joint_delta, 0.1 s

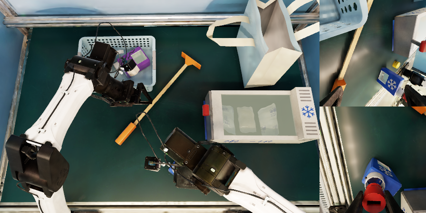R joints 53 87 76 -69 -8 -31, 171 -54 161, 0 22 -98, 99 -10 -2, 31. L joints -16 125 109 -70 42 -7, 386 76 132, -14 -64 -75, -14 -74 66, 92. Camera 150 -1 853, 29 1 -96, 0 -100 -1

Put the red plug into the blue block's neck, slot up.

R493493501510491490470 L472471461476526361501
